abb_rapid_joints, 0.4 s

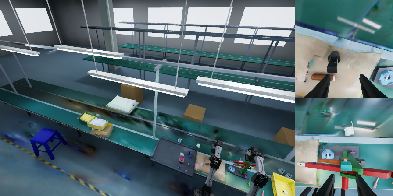R joints -6 108 119 -79 0 -2, 420 -242 261, 37 -3 -93, -7 -100 1, 40. L joints -13 133 131 -73 2 -24, 495 80 136, 24 -8 -97, 17 -98 12, 54. Camera -861 589 1754, 80 25 -54, 30 -95 0
T_ROB_R: MoveAbsJ [-6.1,107.6,119.0,-79.0,0.5,-2.2], vmax, fine, tool0;
T_ROB_R: g_MoveTo 39.6;
T_ROB_L: MoveAbsJ [-13.2,132.8,130.7,-72.9,2.2,-24.2], vmax, fine, tool0;
T_ROB_L: g_MoveTo 54.0;

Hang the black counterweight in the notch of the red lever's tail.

T_ROB_R: g_MoveTo 41.0;
T_ROB_L: MoveAbsJ [-12.3,134.9,131.0,-76.0,-0.7,-23.1], vmax, fine, tool0;
T_ROB_L: g_MoveTo 54.4;
